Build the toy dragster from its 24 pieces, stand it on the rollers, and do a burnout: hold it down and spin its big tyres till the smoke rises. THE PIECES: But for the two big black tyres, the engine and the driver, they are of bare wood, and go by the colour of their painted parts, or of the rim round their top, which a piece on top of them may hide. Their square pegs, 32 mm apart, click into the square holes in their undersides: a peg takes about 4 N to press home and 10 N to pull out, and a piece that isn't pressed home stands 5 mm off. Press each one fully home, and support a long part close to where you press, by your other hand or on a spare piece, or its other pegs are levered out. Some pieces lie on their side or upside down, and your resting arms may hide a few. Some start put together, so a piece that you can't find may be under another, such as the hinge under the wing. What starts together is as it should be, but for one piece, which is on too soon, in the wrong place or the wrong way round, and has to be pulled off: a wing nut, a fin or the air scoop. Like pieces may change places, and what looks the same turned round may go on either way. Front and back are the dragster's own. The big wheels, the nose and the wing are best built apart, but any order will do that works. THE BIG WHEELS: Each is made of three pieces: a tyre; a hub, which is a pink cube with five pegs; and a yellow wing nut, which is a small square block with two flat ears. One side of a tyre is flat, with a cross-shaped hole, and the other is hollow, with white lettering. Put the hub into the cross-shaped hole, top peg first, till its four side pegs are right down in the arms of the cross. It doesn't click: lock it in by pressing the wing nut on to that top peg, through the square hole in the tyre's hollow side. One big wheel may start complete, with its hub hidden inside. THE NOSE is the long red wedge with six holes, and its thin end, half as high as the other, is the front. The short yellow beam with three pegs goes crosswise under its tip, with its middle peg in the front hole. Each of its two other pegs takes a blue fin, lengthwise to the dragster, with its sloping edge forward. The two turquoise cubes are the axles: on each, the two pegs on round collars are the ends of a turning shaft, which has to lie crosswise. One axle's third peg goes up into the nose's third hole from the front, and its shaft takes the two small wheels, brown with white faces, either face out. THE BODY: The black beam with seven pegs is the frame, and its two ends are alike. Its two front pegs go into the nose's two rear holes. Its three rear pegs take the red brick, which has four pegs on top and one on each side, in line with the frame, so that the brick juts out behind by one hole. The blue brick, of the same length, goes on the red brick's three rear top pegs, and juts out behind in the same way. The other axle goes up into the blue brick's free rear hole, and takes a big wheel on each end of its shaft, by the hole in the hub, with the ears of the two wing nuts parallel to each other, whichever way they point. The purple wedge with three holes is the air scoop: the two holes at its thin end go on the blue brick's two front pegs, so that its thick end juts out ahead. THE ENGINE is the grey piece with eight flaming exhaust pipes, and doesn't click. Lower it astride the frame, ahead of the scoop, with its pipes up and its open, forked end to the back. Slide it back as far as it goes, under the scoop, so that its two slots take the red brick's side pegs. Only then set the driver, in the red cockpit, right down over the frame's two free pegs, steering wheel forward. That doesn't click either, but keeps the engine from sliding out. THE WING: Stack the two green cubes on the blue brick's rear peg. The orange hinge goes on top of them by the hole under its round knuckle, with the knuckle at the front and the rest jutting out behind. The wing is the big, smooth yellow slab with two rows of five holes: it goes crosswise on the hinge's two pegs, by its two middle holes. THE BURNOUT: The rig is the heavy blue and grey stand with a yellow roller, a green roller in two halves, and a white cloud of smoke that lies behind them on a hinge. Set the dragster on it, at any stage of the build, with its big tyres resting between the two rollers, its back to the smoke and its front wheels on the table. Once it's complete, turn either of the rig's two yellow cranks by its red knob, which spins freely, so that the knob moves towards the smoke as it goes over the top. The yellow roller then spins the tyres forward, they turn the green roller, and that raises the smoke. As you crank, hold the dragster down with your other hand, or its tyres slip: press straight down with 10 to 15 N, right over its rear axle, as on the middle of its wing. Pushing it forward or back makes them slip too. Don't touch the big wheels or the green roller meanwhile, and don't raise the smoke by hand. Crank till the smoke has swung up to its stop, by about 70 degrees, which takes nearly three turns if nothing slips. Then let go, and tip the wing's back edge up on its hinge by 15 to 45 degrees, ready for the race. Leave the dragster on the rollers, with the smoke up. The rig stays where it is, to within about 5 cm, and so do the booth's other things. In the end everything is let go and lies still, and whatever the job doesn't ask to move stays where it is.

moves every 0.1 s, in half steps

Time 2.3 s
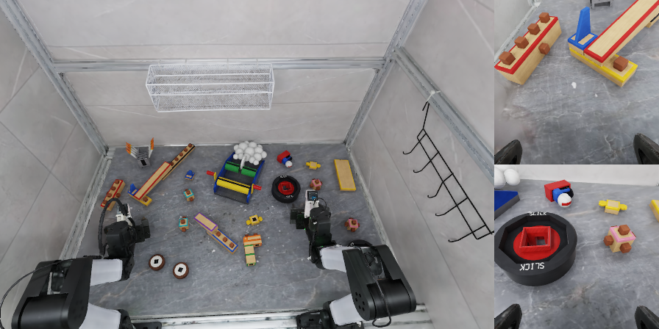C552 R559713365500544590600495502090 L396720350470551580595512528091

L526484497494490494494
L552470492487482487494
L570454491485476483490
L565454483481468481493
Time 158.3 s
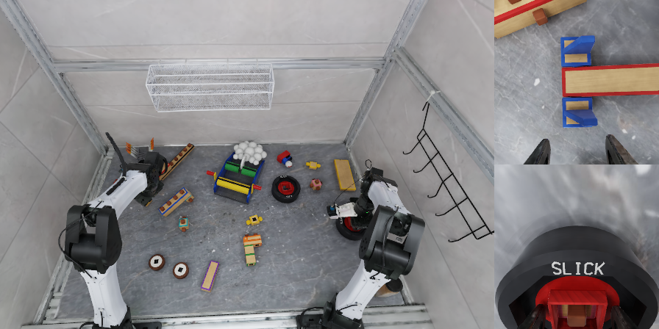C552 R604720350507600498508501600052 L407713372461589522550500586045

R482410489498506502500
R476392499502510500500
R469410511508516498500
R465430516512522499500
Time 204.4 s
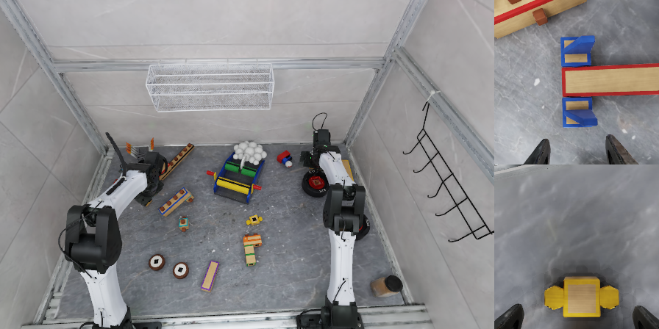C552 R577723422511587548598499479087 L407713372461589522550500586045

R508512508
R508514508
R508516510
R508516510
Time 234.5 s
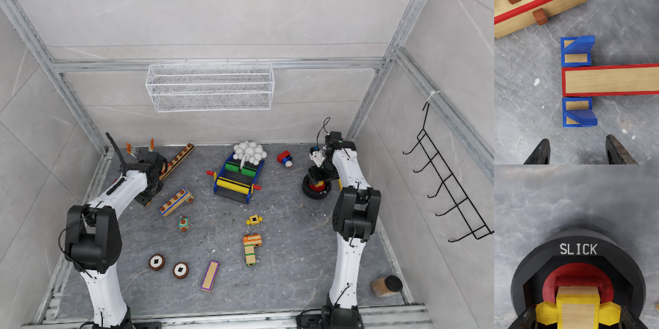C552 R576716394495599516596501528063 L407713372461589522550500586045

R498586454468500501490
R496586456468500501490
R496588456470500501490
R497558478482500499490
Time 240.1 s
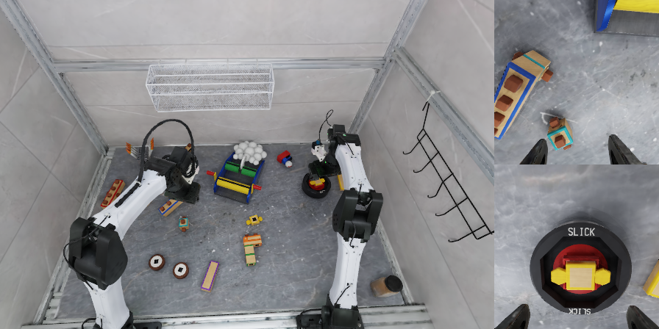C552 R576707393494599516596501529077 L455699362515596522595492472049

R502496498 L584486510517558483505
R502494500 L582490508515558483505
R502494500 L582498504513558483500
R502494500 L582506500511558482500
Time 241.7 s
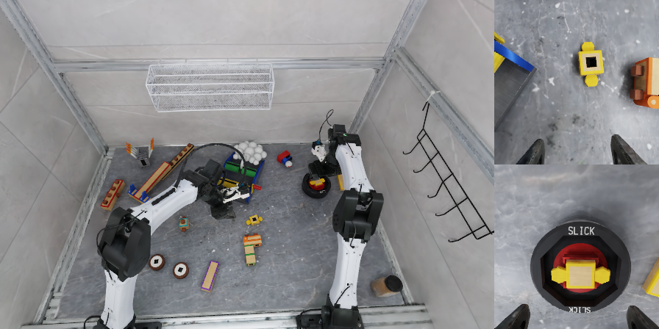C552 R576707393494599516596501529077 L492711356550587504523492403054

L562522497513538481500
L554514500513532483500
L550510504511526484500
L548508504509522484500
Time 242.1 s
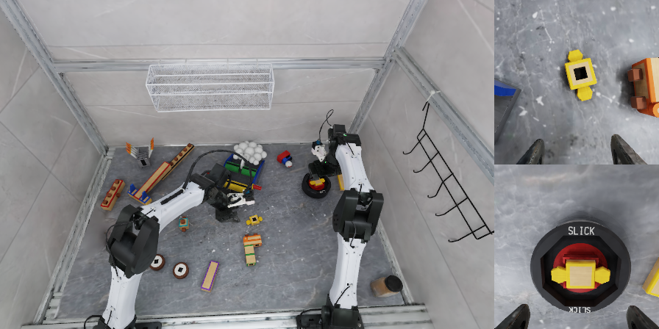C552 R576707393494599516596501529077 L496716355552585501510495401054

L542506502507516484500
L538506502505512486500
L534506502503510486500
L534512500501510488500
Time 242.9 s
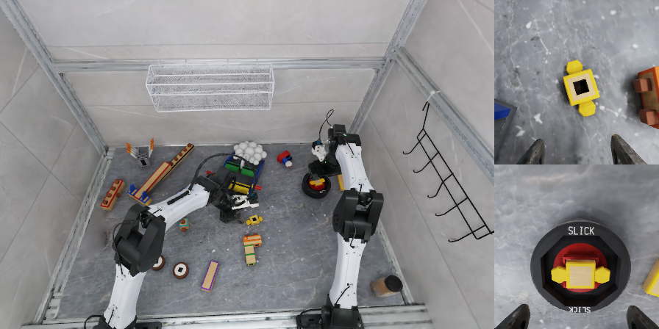C552 R576707393494598516596501529077 L500719355553585501506498400054

L528504499499506488500
L524504499498506490500
L522504499496506490500
L522502499498506490500
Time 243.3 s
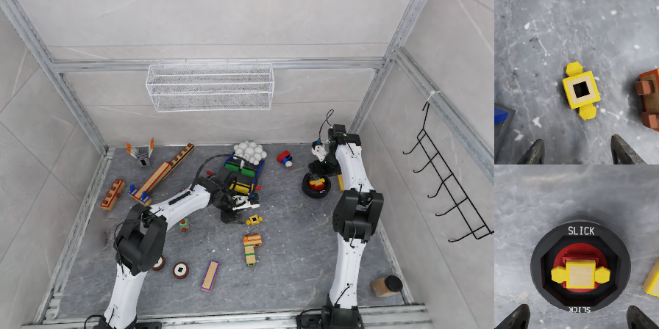C552 R576707393494598516596501529077 L501720355553585501505498400054

L522498499499506488500
L522496499499504488500
L522496499499504488500
L522496499499506488500
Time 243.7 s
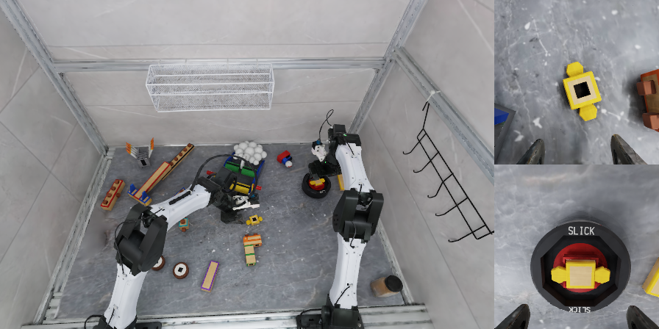C552 R576707393494598516596501529077 L501720355553585501505498400054

L520496497498506490500
L520496497498506490500
L520496497498504490500
L520496497498506490500
L520496497498506490500
L520484497498496490500
L518474497500488492500
L516464497502480494500
L512452499504476494500
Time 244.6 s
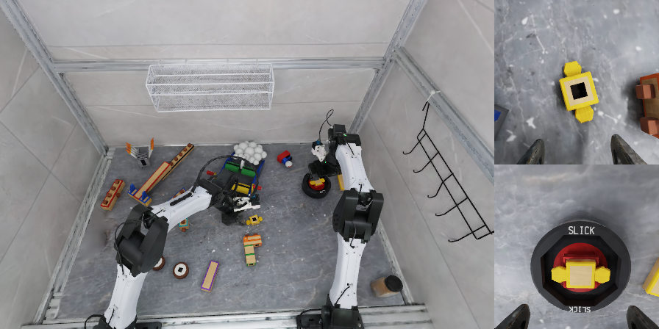C552 R576707393494599516596501529077 L501721354552586502511496401054

L516444505508470492500
L520446509510466490500
L520466507508466490500
L520482507508470490500
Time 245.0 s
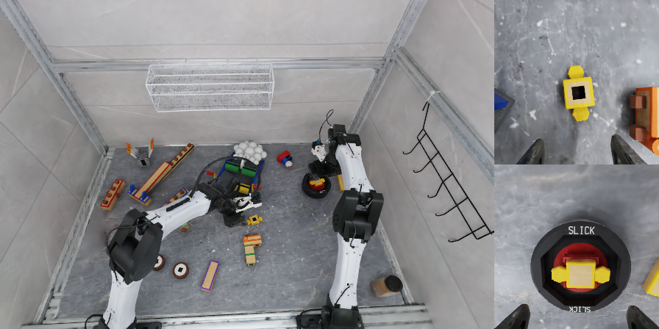C552 R576707393494599516596501529077 L502718353550586511525498403054

L518490511509474488500
L519488515509478488500
L519476517511484486500
L521470517511488486500
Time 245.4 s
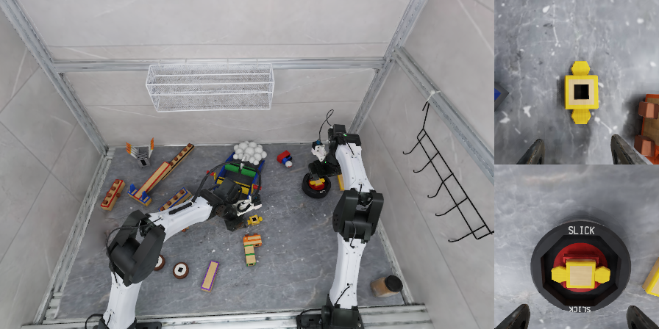C552 R576707393494599516596501529077 L502721352547587516535498406054

L519474513511490486500
L526474509509498486500
L530474505507504484500
L532472505505506484500
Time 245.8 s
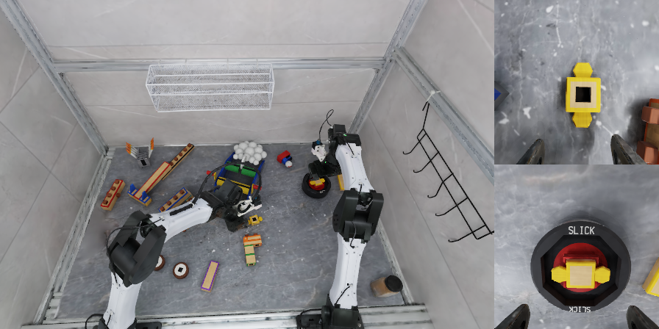C552 R576707393494599516596501529077 L502722353548586518537498407054

L530472505505506484500
L530472505505506484500
L528472505505506484500
L528472505505506484500
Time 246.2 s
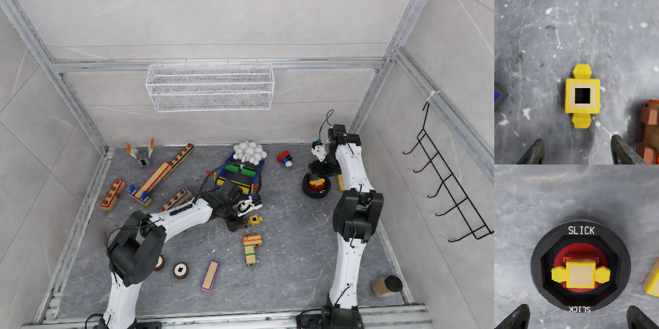C552 R576707393494599516596501529077 L503722353548586517537498407054

L528472505505506486500
L528474505505506486500
L526474505505504486500
L526474505505504486500
L526474507505504486500
L526474505505506486500
L526474505505506486500
L526474505505506486500
L526474505505504486500
L530478505505504486500
L532484507505504488500
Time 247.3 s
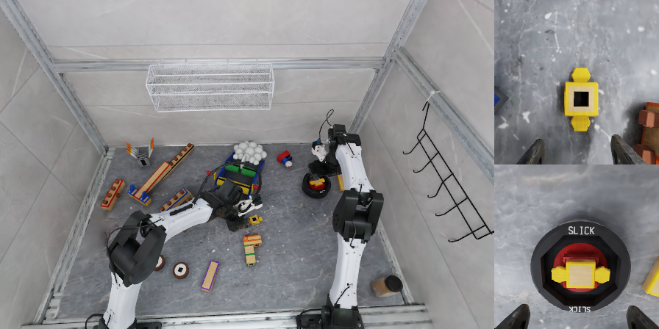C552 R576706393494598516596501529077 L504721353549585517536498407054

L532488507505504488500
L530494507504504490500
L528498507502504492500
L526502505502502492500
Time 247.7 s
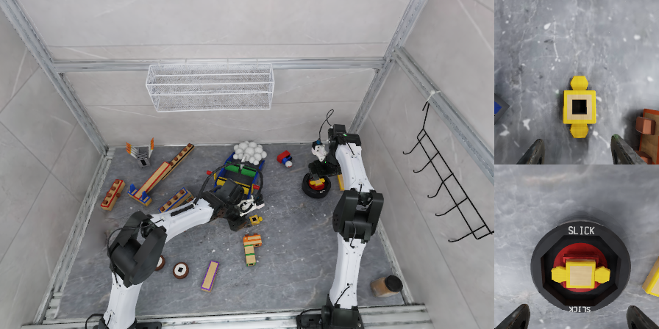C552 R576706393494598516596501529077 L505721353551584518535499406054

L522502505500502492500
L518504505500502494500
L516504505500502494500
L516504505500502494500
L516504503500502494500
L516504505500502494500
L516504505500502494500
L516504505500502494500
L516504505500502494500
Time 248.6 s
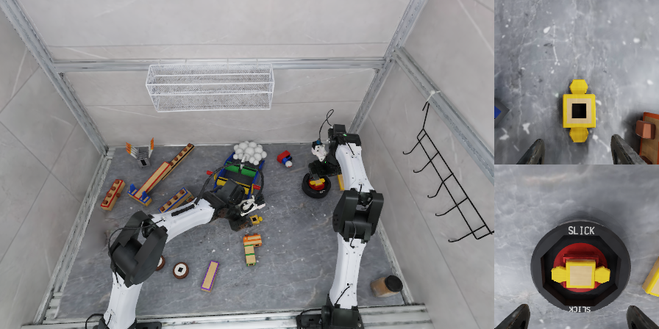C552 R576706393494598516596501529077 L506721353551584518535499406054

L516504503500502494500
L514502503
L510496502
L508494502
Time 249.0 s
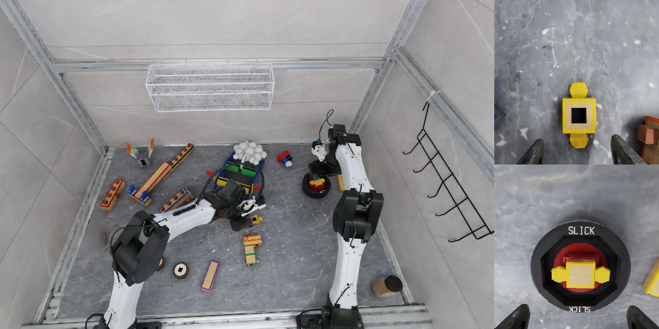C552 R576706393494598516596501529077 L507721353552583518534499406054

L508496502
L508496502
L508496502
L508496502
L506496500
L506496500
L506498500
L506496500
L506496500
L506498500
L506498500
L506498500
L506498500
L506498500
L506498500
L506498500
L504498500
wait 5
L510508502
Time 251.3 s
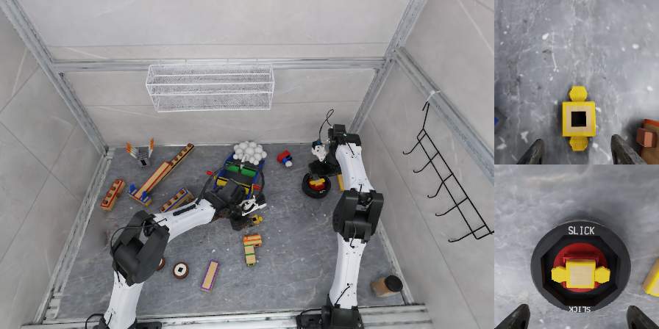C552 R576706393494598516596501529077 L508721354554582518534499406054

L514518505
L512518503
L510518502
L508512504
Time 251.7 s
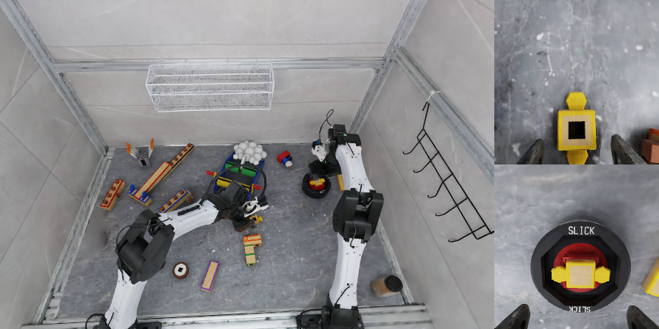C552 R576706393494598516596501529077 L510724354554583517534498406054

L510510506
L510512506
L508512506
L508512506
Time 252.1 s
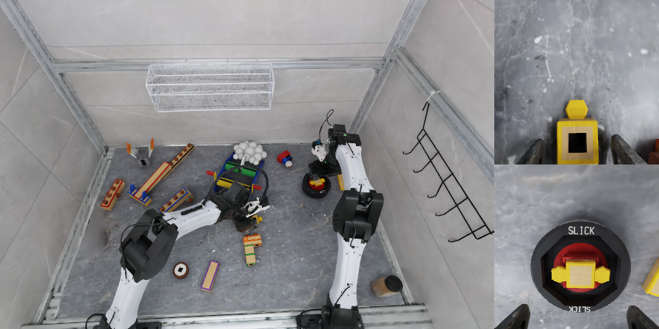C552 R576706393494598516596501529077 L511726354554582517534498406054

L506510506
L504506504
hold
hold
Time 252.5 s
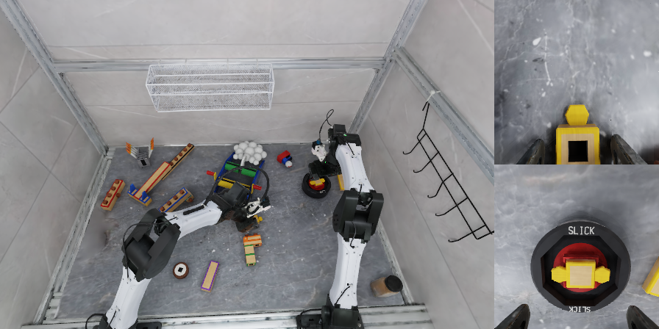C552 R576706393494598516596501529077 L512727355554582517534498406054

hold
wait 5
L498500502500498502460
L498500500500500502460
L498500500500500500465
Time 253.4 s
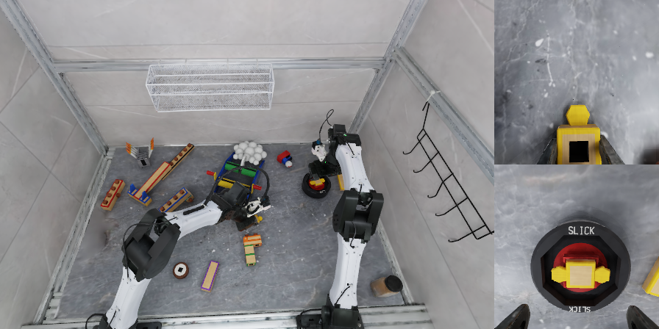C552 R576706393494598516596501529077 L512727355554582518534498406031

L498502498500500500470
L498502498500500500470
L498502498500500502470
L496504498
L496504498
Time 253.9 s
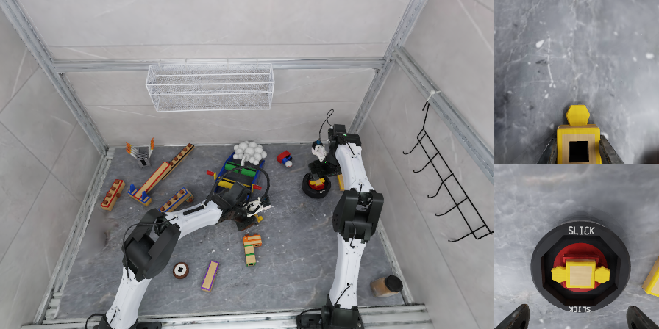C552 R576706393494598516596501529077 L512727355554582519534499406031

L496504498
L496504498
L496504498
L496502498
L496504498
L496504498
L496502498
L496502498
L496504498
L496502498
L496504498
L492474490496500502490
L487446483494500504490
L487442483494500504490
L482418493494496498490
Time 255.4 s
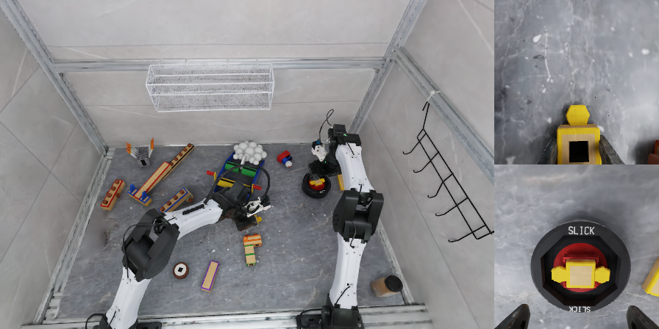C552 R576706393494598516596501529077 L511725354552584516534497406031

L478398499494490492490
R480498501506492506500 L480400503491482478490
R460496502509486512500 L484412503488476465490
R442494501513480517500 L478432503484470461490
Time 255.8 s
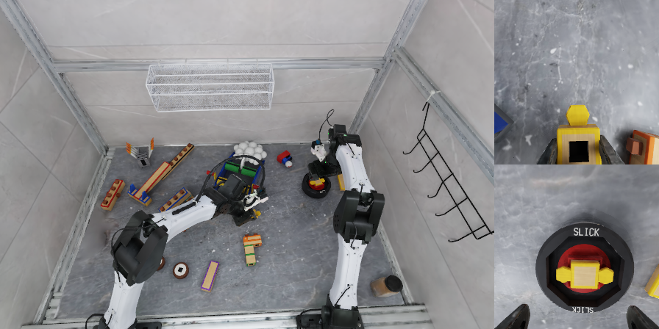C552 R575706393491598518595503531077 L509716355556581518542491410031

R434494503515478521500 L476450501482466461490
R416492498517474527500 L480450503482468461490
R406488490519472531500 L484440507484468461490
R420488488517476527500 L492436510492476466490
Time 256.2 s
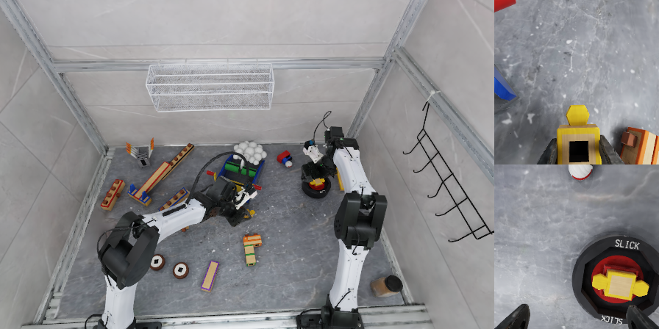C552 R564703390478595523591511541077 L505715355562576520556476421031

R418482488519476529500 L490434510492476466490
R412478490521474531500 L486438507490476465490
R422488488515478527500 L486446503491480470490
R415484486517476531506 L484444507491478468490
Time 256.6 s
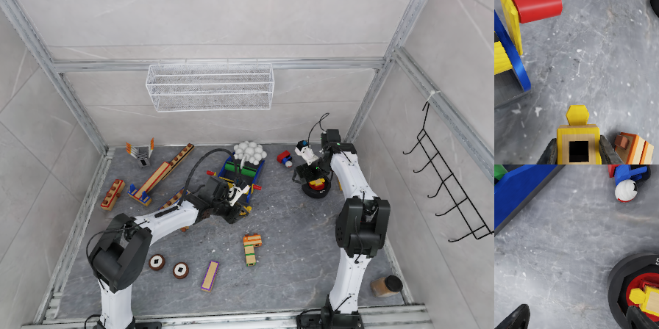C552 R554699388464589528584518551078 L502712356567570525563464431031

R411484484519474533506 L484442507490478465490
R423488482515478529500 L486444505491482468490
R417482484517476531500 L484442507492482466490
R411478484519474533500 L482440505490480463490
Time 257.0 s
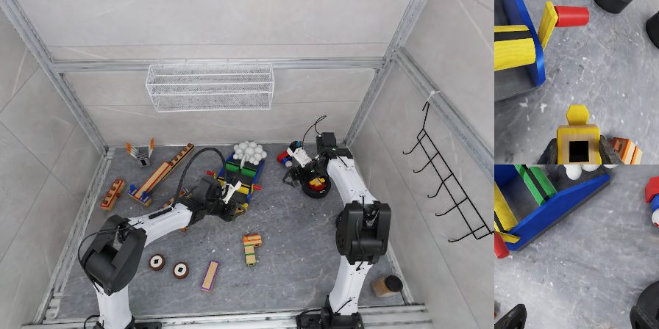C552 R544696385450581530576525560082 L499710358571564528566452442031

R423484482515478529500 L484444503491484468490
R417482480515478533500 L482440505491482468490
R413478478514478537500 L482436507492482466490
R425482481511482533500 L484442503493486468490
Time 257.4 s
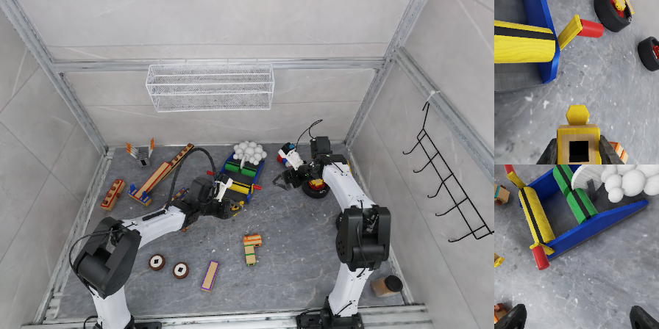C552 R533693381437572529566530569082 L495708359575558532566440454031

R419478478510482535505 L482442505492484466490
R413474476512480539505 L480440505490484463490
R425482477509484532500 L482444501491488468490
R419478476510480535500 L480440505492486466490
